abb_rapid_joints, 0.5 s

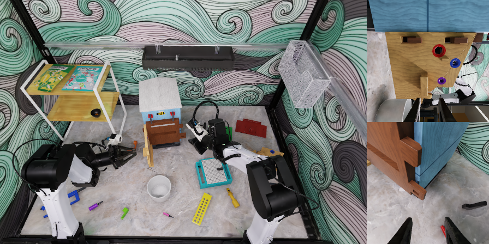R joints 19 100 56 6 -19 -23, 428 -105 125, 61 54 -57, 72 -68 13, 42. L joints 3 117 33 85 76 -91, 343 151 134, 28 -96 1, -1 1 100, 24. Camera -124 -68 885, 65 1 -76, 1 -100 0
T_ROB_R: MoveAbsJ [18.7,100.5,56.3,5.9,-19.0,-23.0], vmax, fine, tool0;
T_ROB_R: g_MoveTo 42.0;
T_ROB_L: MoveAbsJ [2.7,116.5,32.5,84.9,75.5,-91.0], vmax, fine, tool0;
T_ROB_L: g_MoveTo 24.1;

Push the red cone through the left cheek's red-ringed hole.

T_ROB_R: MoveAbsJ [3.7,114.4,85.7,-38.2,-39.0,-53.4], vmax, fine, tool0;
T_ROB_R: g_MoveTo 42.9;
